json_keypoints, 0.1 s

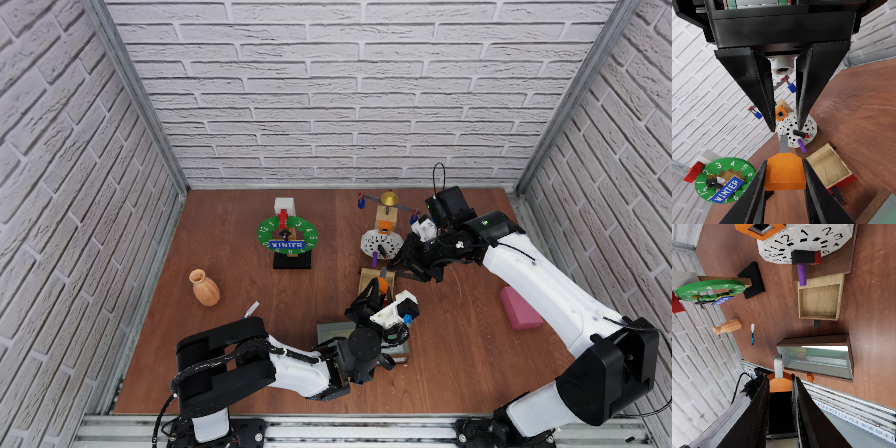R 296 -80 226, 15 59 -79, -23 -76 -61, 26. L 264 -43 198, 96 -28 -2, -23 -74 -63, 33. Camera -108 50 896, 62 0 -79, 0 -100 0
{"right": {"points": [278.1, -150.9, 321.2, 300.9, -62.7, 239.8, 290.5, -97.5, 212.0]}, "left": {"points": [148.8, -10.0, 200.3, 258.0, -63.2, 181.3, 270.1, -23.7, 215.1]}}

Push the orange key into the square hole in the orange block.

{"right": {"points": [276.1, -153.1, 328.8, 299.9, -63.8, 248.9, 290.2, -98.2, 220.6]}, "left": {"points": [148.8, -10.0, 200.3, 259.1, -59.7, 184.4, 269.0, -27.2, 212.1]}}
